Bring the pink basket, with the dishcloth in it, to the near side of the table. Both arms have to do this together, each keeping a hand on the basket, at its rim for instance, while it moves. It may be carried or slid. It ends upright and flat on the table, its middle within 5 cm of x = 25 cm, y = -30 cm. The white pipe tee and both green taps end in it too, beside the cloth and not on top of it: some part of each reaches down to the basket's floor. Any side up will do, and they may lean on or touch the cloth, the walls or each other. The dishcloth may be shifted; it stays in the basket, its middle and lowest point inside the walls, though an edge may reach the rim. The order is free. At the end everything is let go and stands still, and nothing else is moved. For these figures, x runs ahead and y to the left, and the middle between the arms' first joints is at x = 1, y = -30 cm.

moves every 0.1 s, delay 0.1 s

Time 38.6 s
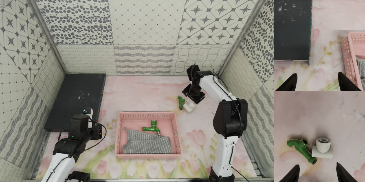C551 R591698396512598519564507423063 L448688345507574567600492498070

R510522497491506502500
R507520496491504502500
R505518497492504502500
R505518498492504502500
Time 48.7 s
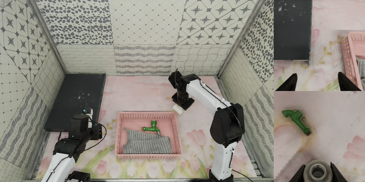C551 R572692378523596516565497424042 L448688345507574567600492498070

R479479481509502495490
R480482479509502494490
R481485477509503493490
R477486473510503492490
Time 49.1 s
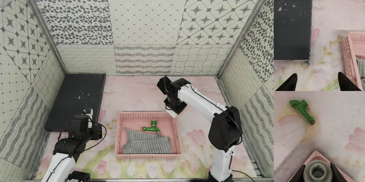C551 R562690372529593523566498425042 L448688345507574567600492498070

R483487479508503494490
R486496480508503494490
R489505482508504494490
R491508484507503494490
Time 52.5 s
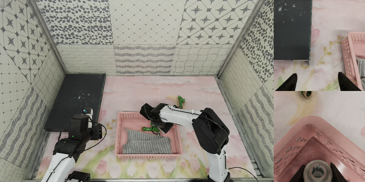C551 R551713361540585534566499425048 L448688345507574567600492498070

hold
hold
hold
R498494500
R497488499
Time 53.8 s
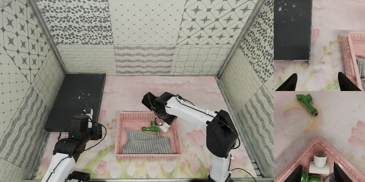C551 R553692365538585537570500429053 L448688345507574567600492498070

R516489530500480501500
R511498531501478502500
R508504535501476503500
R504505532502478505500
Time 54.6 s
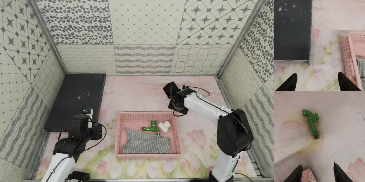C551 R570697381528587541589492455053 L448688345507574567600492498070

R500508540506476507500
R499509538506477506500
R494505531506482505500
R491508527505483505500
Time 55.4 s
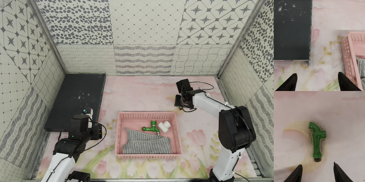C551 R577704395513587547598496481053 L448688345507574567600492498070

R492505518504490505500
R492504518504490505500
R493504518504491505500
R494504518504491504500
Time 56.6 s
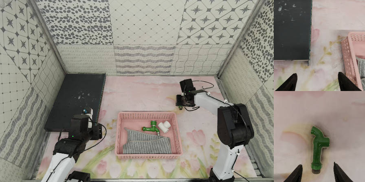C551 R577707399505587549600499493053 L448688345507574567600492498070

R497497507502499502500
R498497504
R500498502
hold
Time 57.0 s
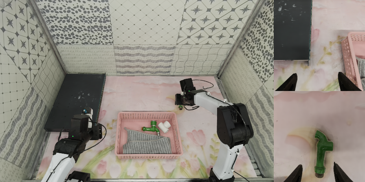C551 R576706401502586551600501494053 L448688345507574567600492498070

hold
hold
R503507500500501499495
R505515501500502499495
R505522500
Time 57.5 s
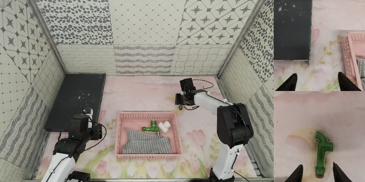C551 R576707402502586551600501494050 L448688345507574567600492498070

R505526498
R504526495
R504522496
R503518497
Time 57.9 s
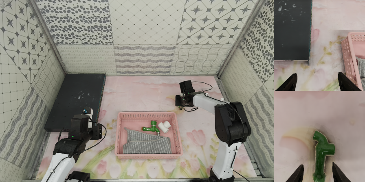C551 R577712402503586551600501493049 L448688345507574567600492498070

R504516496
R504517496
R504518494
R503517494
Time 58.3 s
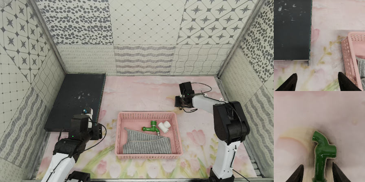C551 R577715403503585552600501493049 L448688345507574567600492498070

R503515494
R503511494
R503509494
R503509493
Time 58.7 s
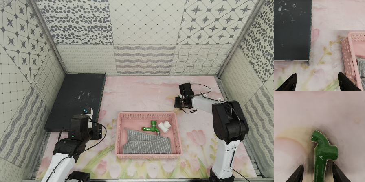C551 R577716403503585552600502493049 L448688345507574567600492498070

R503509493
R503509493
R503508494
R503505496
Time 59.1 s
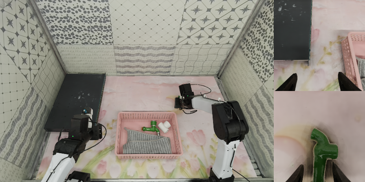C551 R577718402503586551600501493049 L448688345507574567600492498070

R502503498
hold
hold
hold
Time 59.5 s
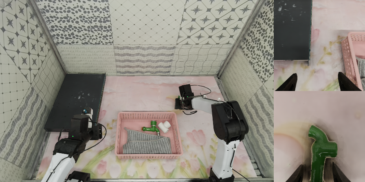C551 R578719401504586551600500492049 L448688345507574567600492498070

hold
R500500500500501500460
R500500500500501500460
R500500500500501501472
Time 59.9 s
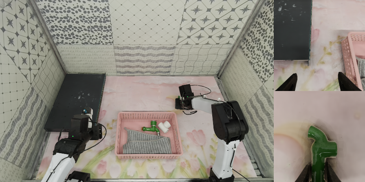C551 R578719401504586551600500492028 L448688345507574567600492498070

R499500500500500501474
R499500500500500501474
R500500500500500500474
R499494499
R498487499
R495470497
R492453495
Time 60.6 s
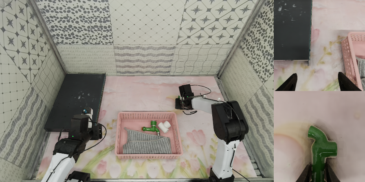C551 R578719401504586550600500492027 L448688345507574567600492498070

R488437493
R485425495503501501490
R484432496504500501490
R488447494
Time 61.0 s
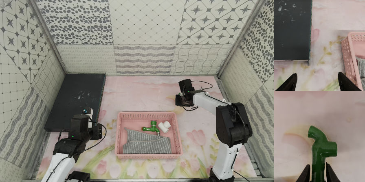C551 R576706400504587549600500492027 L448688345507574567600492498070

R495469492
R498480493
R498482496
R497480500503500501490
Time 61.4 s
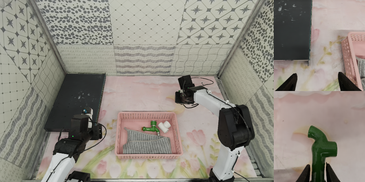C551 R574701398505588547600499491027 L448688345507574567600492498070

R496478502504500501490
R496478502504500501490
R496479503505500501490
R497483503504500501490
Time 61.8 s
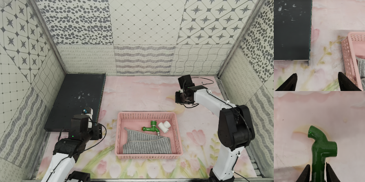C551 R574698398505587549600499491027 L448688345507574567600492498070

R499491502
hold
R500503499
R500503499
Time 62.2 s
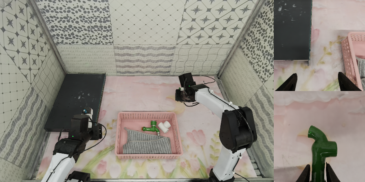C551 R573694399504586551600500491027 L448688345507574567600492498070

R500503499
R500503500
R500503500
R500503500
R500503500
R500503500
R500502500
R500502500
R500502500
R500502500
R500502500
R500502500
R500502500
R495502497500498500490
R491501495499496500490
R480500488498491499490
R471498482497486499490
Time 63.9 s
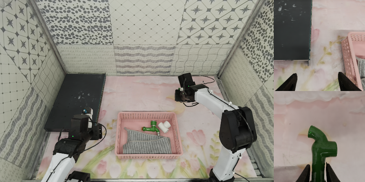C551 R571694398503586551600500493027 L448688345507574567600492498070

R464497476496482498490
R461495472496479498490
R467493473496481499490
R468490473497481499490
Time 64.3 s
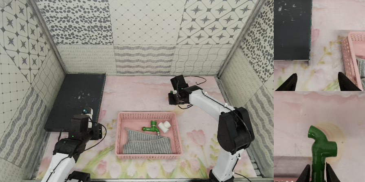C551 R560695394498588548600498508027 L448688345507574567600492498070

R467489472497480499490
R469490474497482499490
R466490473496481500490
R465488473496480500490
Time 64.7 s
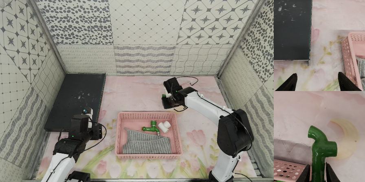C551 R549694387491589544597497526027 L448688345507574567600492498070

R467486476497481500490
R464484477498480500490
R463485476497480500490
R467487477497481500490
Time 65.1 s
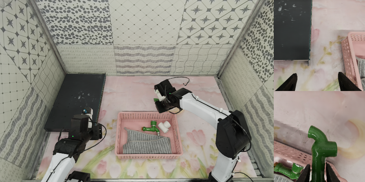C551 R536692379484591538589497545027 L448688345507574567600492498070

R466490476496481500490
R465495475495480499490
R468498476495481498490
R466499475494480498490
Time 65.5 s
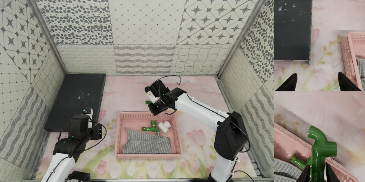C551 R526688374479591535581497558027 L448688345507574567600492498070

R465500473493480498490
R468499476494481498490
R467501474494480498490
R466503472494480497490
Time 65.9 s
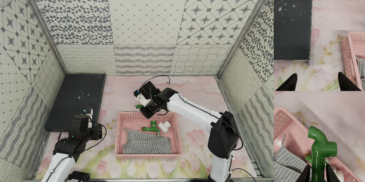C551 R513687367474593527568497574027 L448688345507574567600492498070

R473504476494483498490
R475514479494484498490
R479524482494485498490
R483536488495489499490
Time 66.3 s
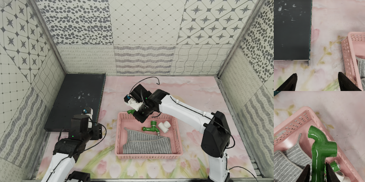C551 R504690362473594520556499583027 L448688345507574567600492498070

R486543492496491500490
R490543496497494501490
R493532498498495501490
R493527499499496502490
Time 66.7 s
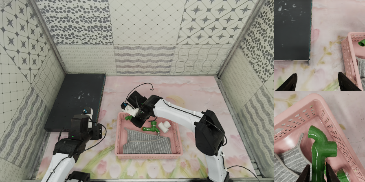C551 R501703360474595516552500585027 L448688345507574567600492498070

R493523499499497503490
R494524499499497502490
R495524498498497501490
R497522498498497501490
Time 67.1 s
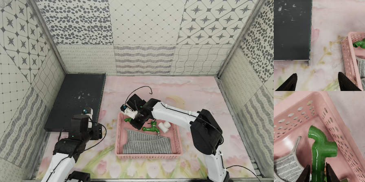C551 R500708362473595517552499586027 L448688345507574567600492498070

R498520496498497501490
R498517496498497501490
R498517497497497501490
R498517496497497501490
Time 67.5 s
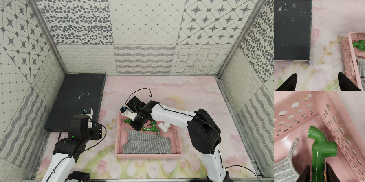C551 R499711362472595518551499586027 L448688345507574567600492498070

R500518496497497500490
R501515495497498500490
R501512495497498500490
R501509495497498500490
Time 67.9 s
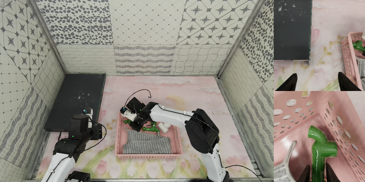C551 R499713362472594518551499586027 L448688345507574567600492498070

R501509495497498500490
R502509495497498500490
R502508495497498500490
R501506496497498500490
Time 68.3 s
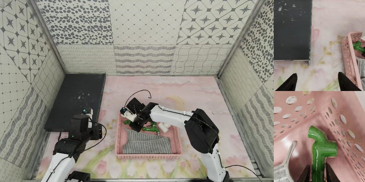C551 R499715361472595516550500586027 L448688345507574567600492498070

R500502498
hold
hold
hold
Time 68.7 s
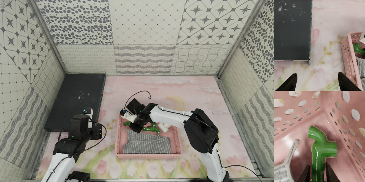C551 R498716360471595514549502587027 L448688345507574567600492498070

hold
R501500500500501499514
R501500500500500499512
R501500500500501499511
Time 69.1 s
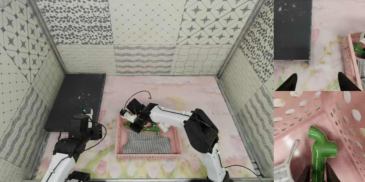C551 R498716360471595514549502587038 L448688345507574567600492498070

hold
hold
hold
R500493502
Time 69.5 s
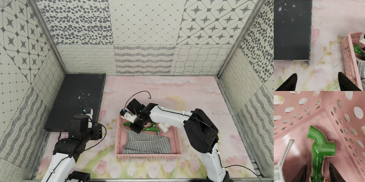C551 R499716360472595514549502587038 L448688345507574567600492498070

R500488502
R503476501
R506468500
R516456497501500501508
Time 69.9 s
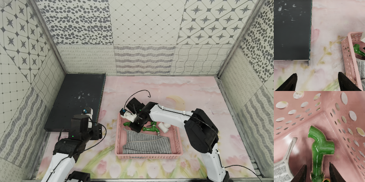C551 R499714360473595513549502587038 L448688345507574567600492498070

R524444496502500502508
R536437495503500503517
R545439492503500503513
R546454488501499501518
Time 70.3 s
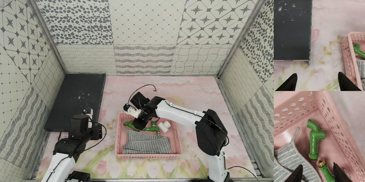C551 R506700360472595514550501587055 L448688345507574567600492498070

R544468485499498499511
R532480486499497499506
R524486486498497500500
R514490489
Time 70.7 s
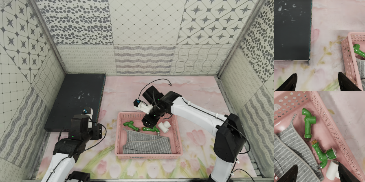C551 R519690358473595515551501586069 L448688345507574567600492498070

R508491492
R504492494
R503493494
R503493495
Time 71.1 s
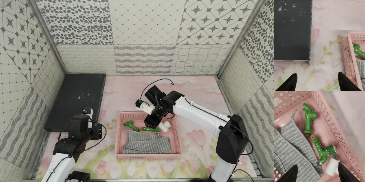C551 R520690357473595513550502587069 L448688345507574567600492498070

R503492495
R502492497
R501494499
hold
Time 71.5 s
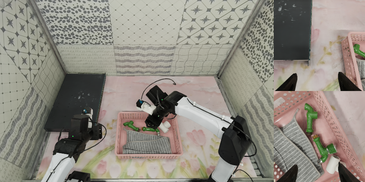C551 R521688356471595514549502587069 L448688345507574567600492498070

hold
R500502500
hold
hold
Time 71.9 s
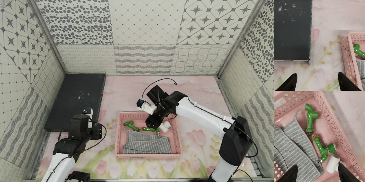C551 R521688356471595514549502587069 L448688345507574567600492498070

hold
hold
hold
hold
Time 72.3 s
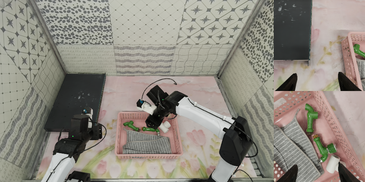C551 R521688356471595514549502587069 L448688345507574567600492498070

hold
hold
hold
hold
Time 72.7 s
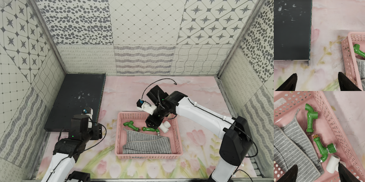C551 R521688356471595514549502587069 L448688345507574567600492498070

hold
hold
hold
hold
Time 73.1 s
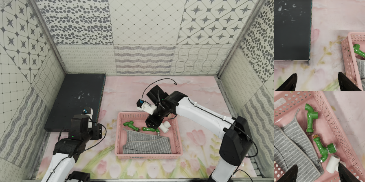C551 R521688356471595514549502587069 L448688345507574567600492498070

done
